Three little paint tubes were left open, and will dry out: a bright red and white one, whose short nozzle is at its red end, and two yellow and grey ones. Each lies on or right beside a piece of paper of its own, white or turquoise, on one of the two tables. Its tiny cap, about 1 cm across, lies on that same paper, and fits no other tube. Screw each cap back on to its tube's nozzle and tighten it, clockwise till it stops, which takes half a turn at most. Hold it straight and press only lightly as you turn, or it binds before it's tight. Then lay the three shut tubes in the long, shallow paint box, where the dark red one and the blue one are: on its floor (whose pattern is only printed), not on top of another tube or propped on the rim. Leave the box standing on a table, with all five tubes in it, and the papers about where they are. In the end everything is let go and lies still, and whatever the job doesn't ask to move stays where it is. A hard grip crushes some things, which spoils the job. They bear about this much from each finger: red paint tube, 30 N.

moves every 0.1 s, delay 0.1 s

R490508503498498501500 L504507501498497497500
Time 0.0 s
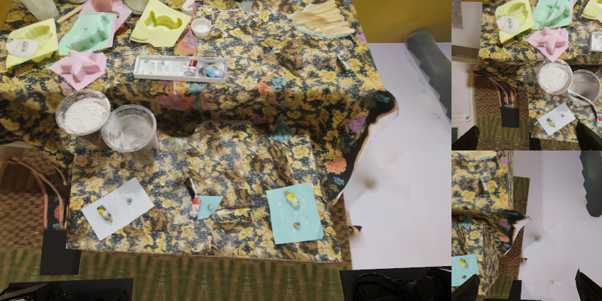C567 R595567309498588547600499507092 L419566301497587549600500506092

R481516505496496502500 L508515501497494495500
R472523507495495503500 L510522500496489492500
R468525508495495503500 L512523499496487491500
R469524507494496503500 L512520497497486492500
R469525505494496502460 L512519494498485492460
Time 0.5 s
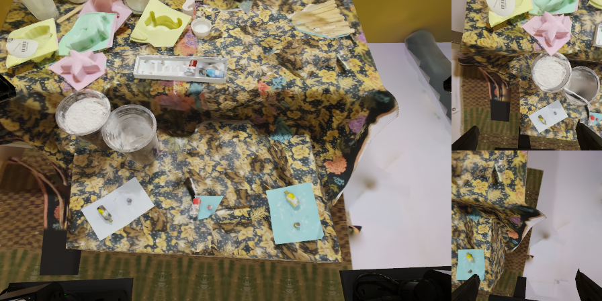C567 R584576310490592539599503517092 L423576301502591541598492515092

R469525503494496501460 L511519491498484493460
R470525501494497501465 L510518490498483493463
R470525499495497501483 L509519489498483494480
R470526497495497500492 L508521488498482494491
R471525495495497500500 L508521488499483494500
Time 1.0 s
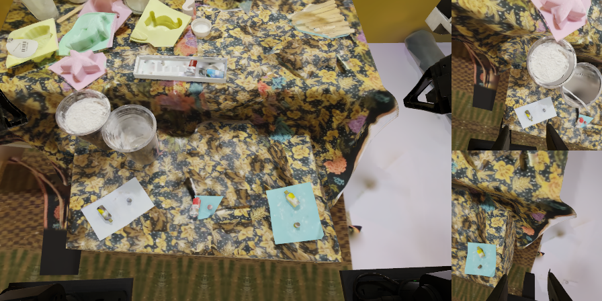C567 R571587309486595529596506526036 L428587296503594533593485533033

R471525494494497499500 L508522489499483494500
R471526492494497499500 L509523488498483494500
R472525491495497499500 L508522489498483495500
R473526488495497498500 L509522490498483495500
R473526486495497498500 L510523491498482495500
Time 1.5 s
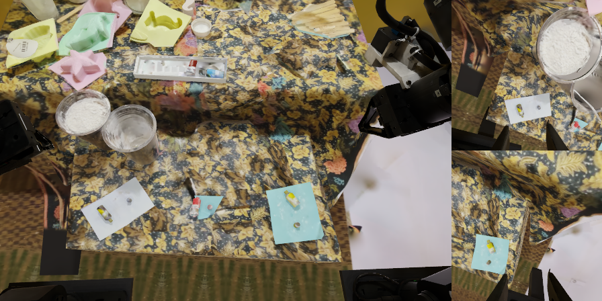C567 R559597304485597519594508534036 L432599291504596528584482551033

R475526485495497497500 L510522491498483495500
R477526483496497497500 L511522493497482495500
R477526481496497497500 L513522494497482495500
R479525481496497497500 L513521495497482495500
R480525479496497496500 L515521496496482496500
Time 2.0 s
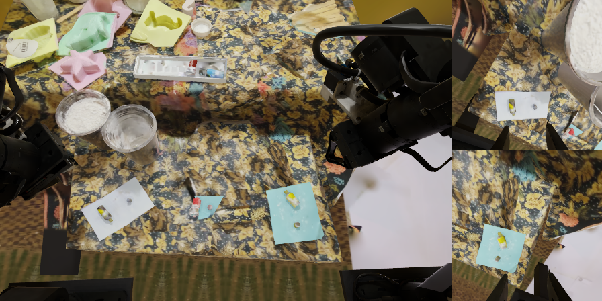C567 R548608294488599510591507542036 L437610288506598521572481567033

R482526477496497495500 L516521497496481496500
R483526477497497495500 L517522497495482497500
R485526476497497495500 L517523496494481497500
R487525475498497495500 L518523496494481498500
R489524476498497495500 L517521496494482499500
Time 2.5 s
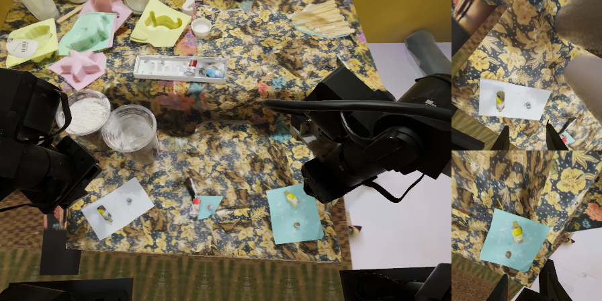C567 R542619283494600503587504549036 L445620286507599515558484580033

R493516485499499497500 L511514497496485499500
R496514488500500497500 L508512497497486500500
R496512489500499497500 L507510497498488501500
R496512487500499497500 L507511496498490501500
R497510490501499498500 L505510497498491501500
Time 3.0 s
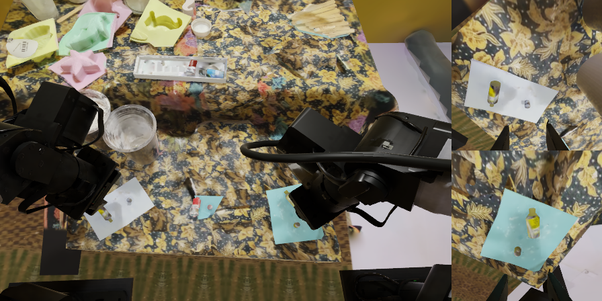C567 R540625275498600499585502553036 L449625284506599509547489588033

R497509493501500498500 L504508498499492501500
R498507495 L503507499499493501500
R497507496501500499500 L503506499500494501500
R498507495501499498500 L503506499500495501500
R497507495 L503506499499495501500
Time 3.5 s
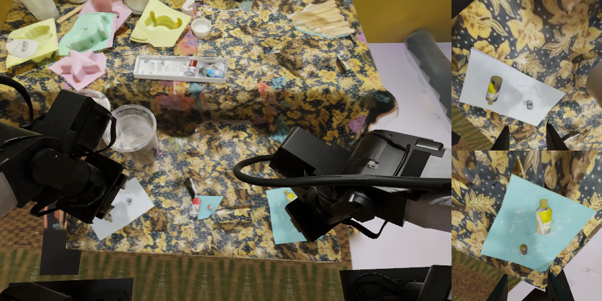C567 R540628272500600498584501555036 L451628282505600507541491591033

R497506496 L503505499499495501500
R498504499 L502503500500496501500
R498502501 L501502501501497501500
R498502502 L500501502
R498502502
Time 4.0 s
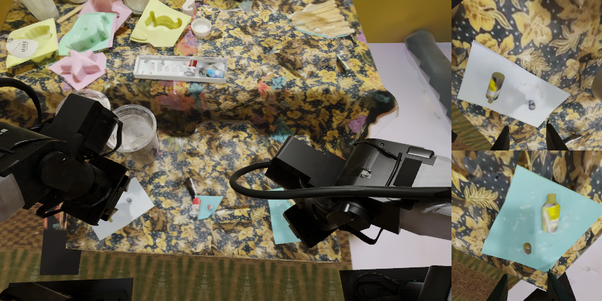C567 R539629270501600498583500555036 L452629282505600506538493592033

R498502502
hold
hold
hold
hold
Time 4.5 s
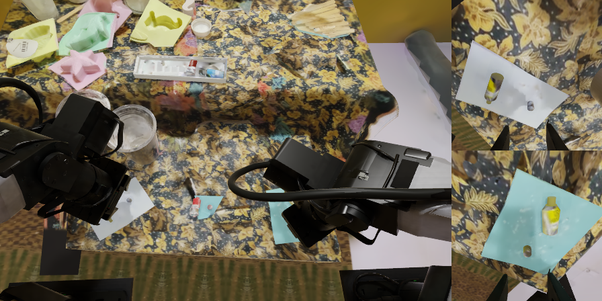C567 R539629271501600500584499555036 L452629282504600507537492593033

hold
R500507499 L502507500
R500512498 L505512501
R502515497 L505514500
R502513497 L504512499
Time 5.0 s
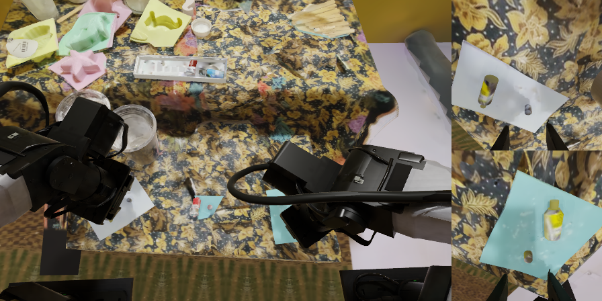C567 R539633271501600500584499555036 L453632283504600508537492592033

R502510498 L503510499
R501508498 L503509499
R501508498 L503508500
R500508498 L503508500
R501508498 L502508500
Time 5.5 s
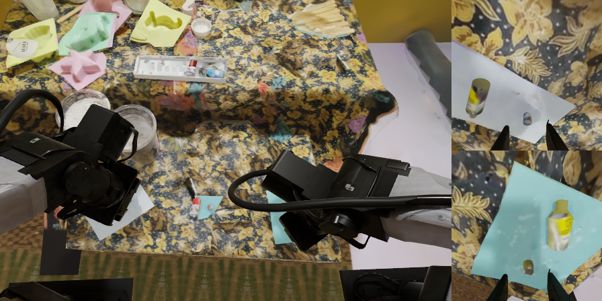C567 R539637270501600500584499555036 L454636283504600508537492593033

R501505499 L501505499
R501502500 L500502499
hold
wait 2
R500502501500500500495 L501503500500500500495
R500504501500500500495 L501505499500500500495
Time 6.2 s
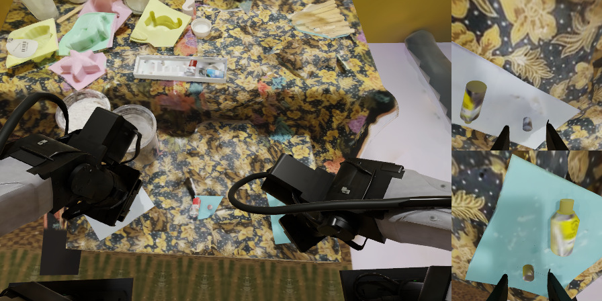C567 R539638270501600500584499555033 L455638283503600508537492593030

R500504501499500500492 L501505499499500500492
R501502500499500499492 L500502499499500500492
R501501500500500500492 L500501500500500500492
R501501500500500500495 L501500500500500500495
hold
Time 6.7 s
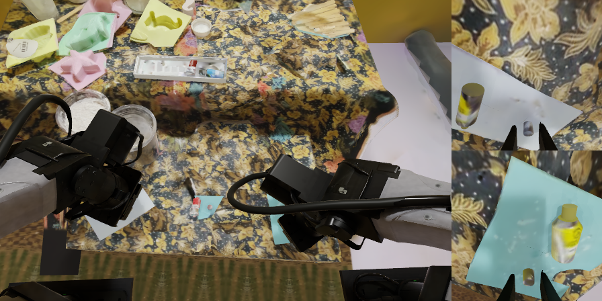C567 R539639270501600500584499555021 L455639283503600507537492593017

hold
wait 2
R501500500499500500495 L500500500500500500495
R501500500499500500495 L500500500500500500495
R500500499499499500492 L500500500500500500494
R500500499499499500493 L500500500500500500495
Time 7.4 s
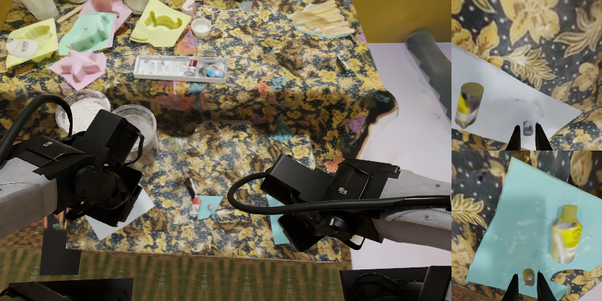C567 R539639270501600500584499555015 L455639283503600507537492593011

R500500499499499500495 L500500500500500500495
R500500499499499500495 L500500500500500500495
R500500499499499500495 L500500500500500500495
R500500499500500500495 L500500500500500500506
R500500499500500500506
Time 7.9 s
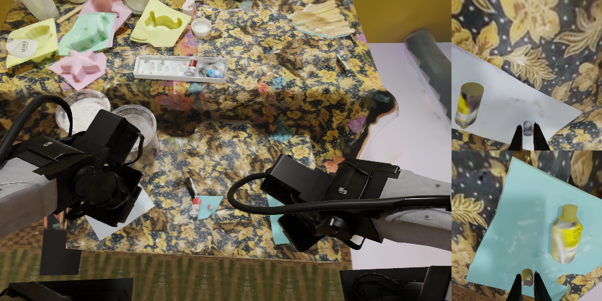C567 R539639270501600500583499555010 L455639283503600507537492593009

hold
hold
hold
R497491502502500504500 L502490504505500498500
R493482504505500508500 L503481508509500496500
R490473511507500510500 L505477499509502496500
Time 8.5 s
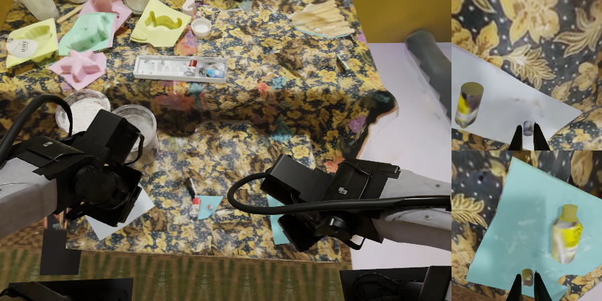C567 R539639270501600501583499555010 L455637283504599510537490592009

R486466519508500511500 L506477489506503497500
R482467530510500513500 L510485475505505497500
R475466540513500516500 L512492468507505496500
R473467543514500517500 L512495465507504495500
R474465545515499517500 L517486479507504495500
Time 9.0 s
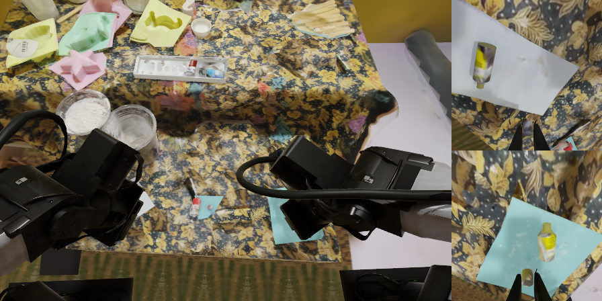C567 R535633279489599510584504554010 L460632273511598518545479587009

R476463546516499516500 L524478492506504496500
R478462545517499516500 L527472500505504496500
R479455552520499517500 L538461512505505496500
R481449558522500517500 L546456520504507497500
R485446557522500515500 L546463523502507499500
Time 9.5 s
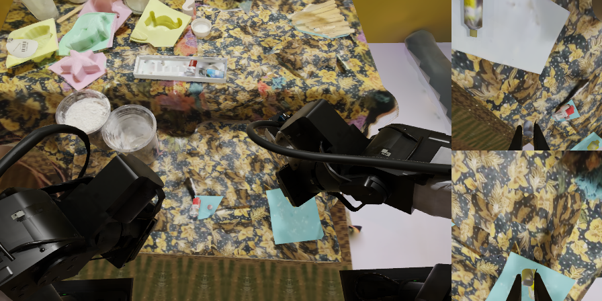C567 R530626296473592527584509553010 L472623272515597520553476581009

R489447551521500513500 L542472523501507501500
R492449546520499512500 L539478522500508502500
R495447544521500511500 L538486524499509503500
R497445543521500510500 L538491525498510503500
R498442543522500510500 L537496525497511504500
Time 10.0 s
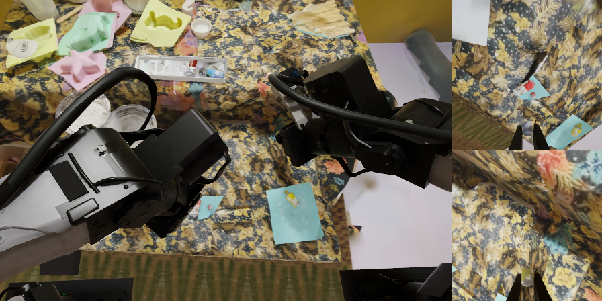C567 R529616313464582545584507553010 L488618281510598515561482577009

R501440542522500509500 L535504524496512504500
R503439540522501508500 L534509524496512503500
R505438539522501508500 L531514523494512504500
R502447528518500507500 L522507515496510501500
R505446526518500506500 L521510515496509500500
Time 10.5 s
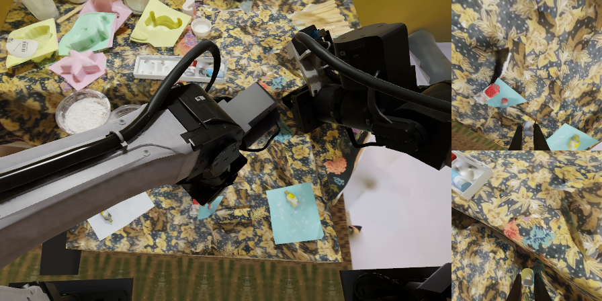C567 R532605327461569561585502552010 L499625289502600506571495570009

R507442528520501506500 L522514515495510501500
R510435533522502506500 L525522519493511502500
R506443524518501505500 L517516512494508501500
R508442522519501505500 L511508507497506499500
R512439523520502505500 L508502506500503497500
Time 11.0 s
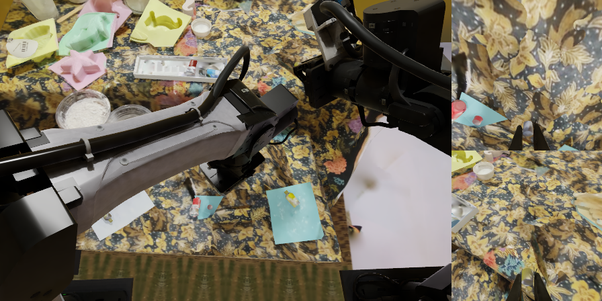C567 R535596336460558572586497550010 L505634292496600498578504563009

R517434527522503504500 L507504506501502496500
R511442519518502504500 L506503505500502497500
R504451510514500503500 L502510502
R500460504511499503500 L500516501
R499461503510499504500 L499517500
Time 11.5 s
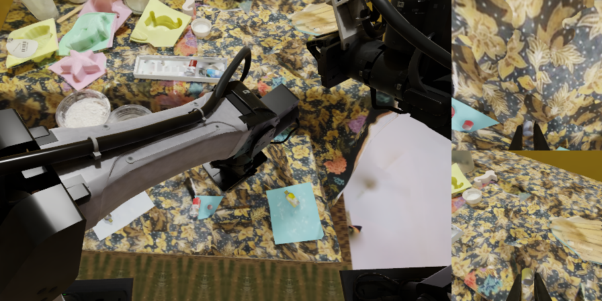C567 R539589342462549579588492547010 L507636294499600501578500562009

R499461503509500504500 L498514498
R500462503509500504500 L499509499
R500467503508500504500 L499506500
R501481501505500502500 L499505500
R500494501 L499504499
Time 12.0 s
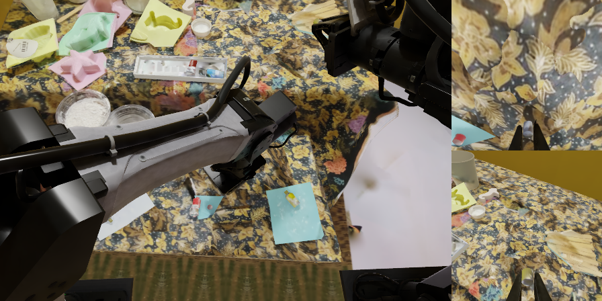C567 R539579343460541582588491547010 L506639294499600500578501562009

L500504499498501499514
L499504499498501499513
L499503500498501499507
L499503500
L499502501
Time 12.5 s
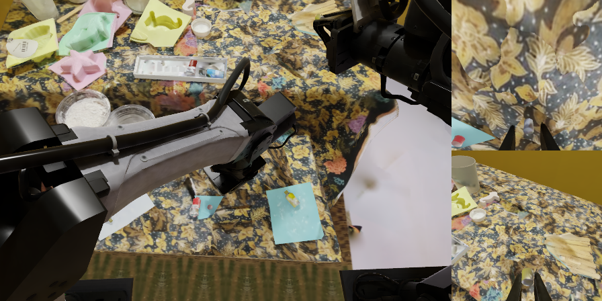C567 R539579343460541582588491547010 L506640293499600499579501561022

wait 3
R500502500 L501495502501499499500
R500502500 L502488503502499497500
R500502500 L503482504504499496500
R500502500 L504476505505500494500
R500502500 L510469505506500497515
R499502500 L516464505508499500515
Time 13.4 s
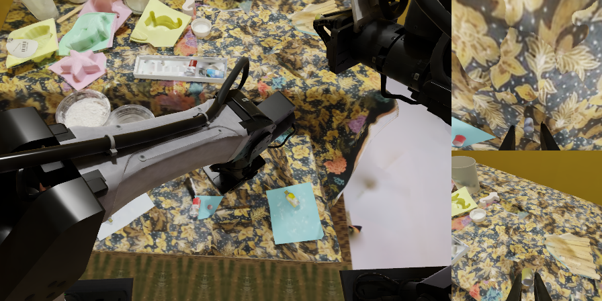C567 R539579343460540582588491547011 L506639293500600499579501561029

L531465506512499505507
L544472505517499509500
L535486504514498508500
L530494502516497510500
L531491500518497511500
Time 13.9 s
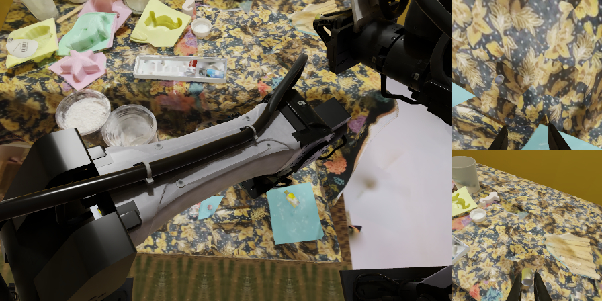C567 R539579343460540582588491547011 L518632291488599509581504558036

L527489505517497507500
L529490498518498505500
L526489497518498505500
L526489499519498504500
L520491500515498502500
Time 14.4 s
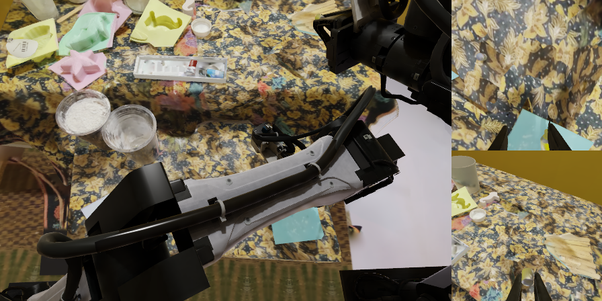C567 R539579343460541582588491547011 L529632288477594526582504558036

L516490500513498501500
L514489500512498500500
L514490500512499500500
L513491497511500500500
L512491498510500500500
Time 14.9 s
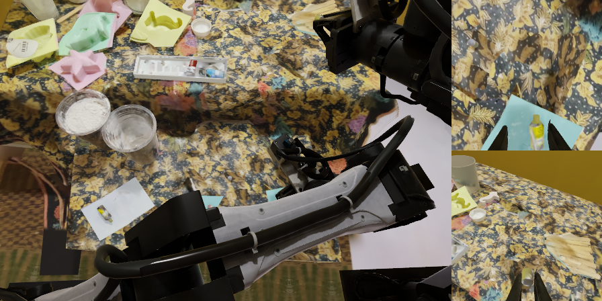C567 R539579343460541582588491547011 L533632285473590536582502557036

L511491499510500499500
L512491500509500499500
L512491499509500499500
L510492500508500499500
L507492501507499499500
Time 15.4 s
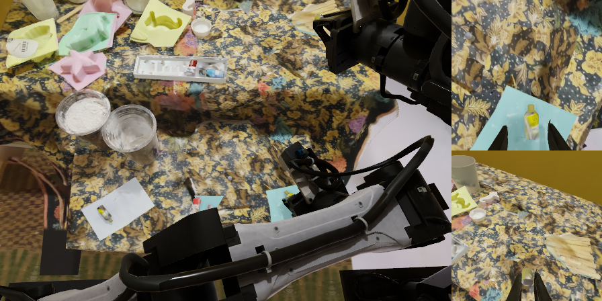C567 R539579343460541582588491547011 L536632284472587542583500556036

L505491502505499498500
L505491503505499498500
L505492502504500498500
L505491502504500498500
L504493501503500498500
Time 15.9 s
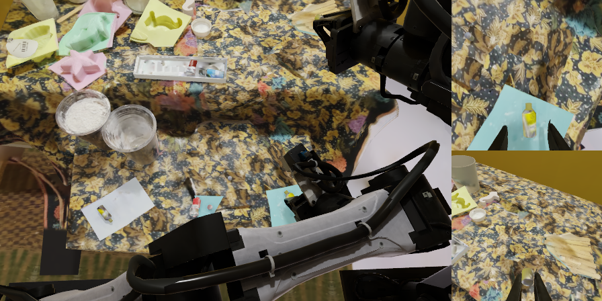C567 R539579343460541582588491547011 L537631284472586544582498557036

L502496501
L501498500
hold
hold
hold
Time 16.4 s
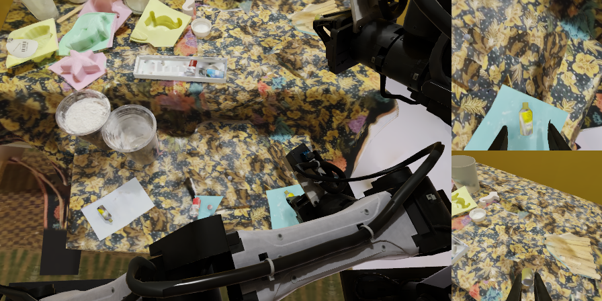C567 R539579343460541582588491547011 L537630284473585545582496557036

L501507499500500501500
L501513499500501502500
L501518498499501503500
L499521498499501504500
L499520498499501505500
L499517499499501504500
L500516499499501503500
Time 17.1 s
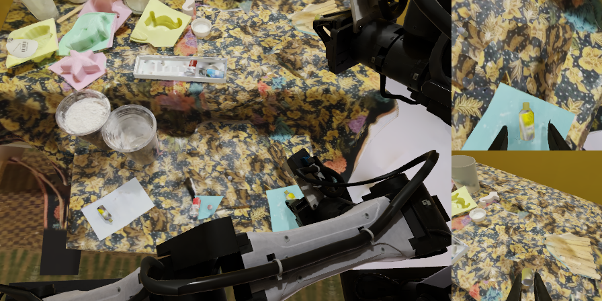C567 R539579343460541582588491547011 L538635284470584545583499556036

L500510499
L500510500499501501495
L500512500499501501495
L498512499499501502495
L495512498499501504494
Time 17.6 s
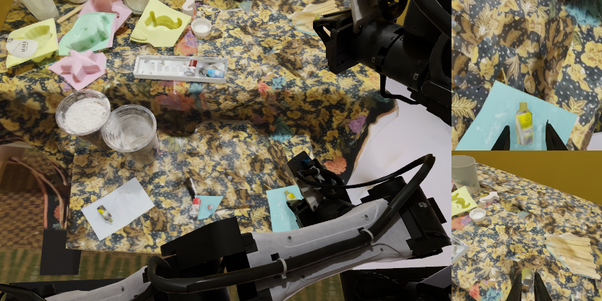C567 R539579343460541582588491547011 L539637284471584546583498556031

L494511498499501504495
L495511498499501504500
L494511499498501504500
L495510499498501504500
L495509499499501503500
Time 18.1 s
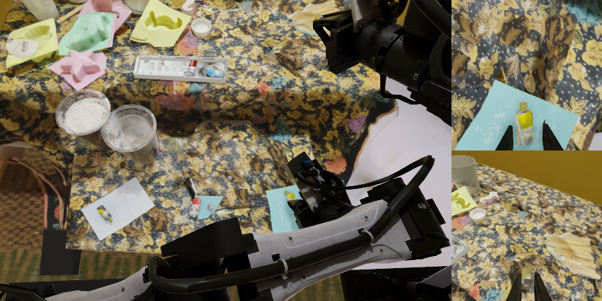C567 R539579343460541582588491547011 L538638283470584546583499556026

L497507499499501502495
L498503500499500501495
L499501500499500500492
L499501500499500500492
L499501500499500500492
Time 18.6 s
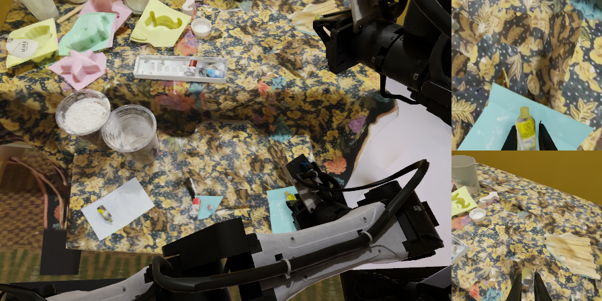C567 R539579343460541582588491547011 L537639283469583546584501555015

L500500500499499500493
L500500499499499500494
L501500500499499499495
L501500500499499499495
L501501499499499499506
L502500499
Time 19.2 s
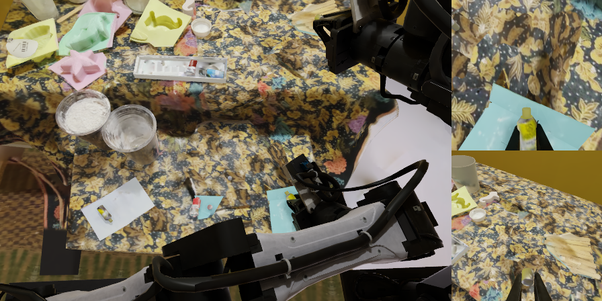C567 R539579343460541582588491547011 L537639283469583546584501555013

L502500499
L502500499
L501501499
hold
hold
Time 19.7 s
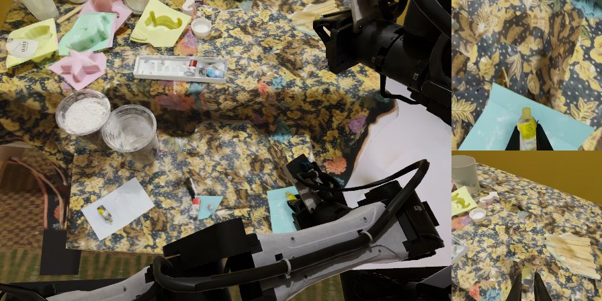C567 R539579343460541582588491547011 L538639283469584546584501555013

L502492500500500498500
L504484500501500496500
L504484501501500495500
L503485501501500496500
L502485501501500497500
L502485500501500497500
L503485501501500496500
L503485501501500496500
L503486501501500496500
L502486501501500497500
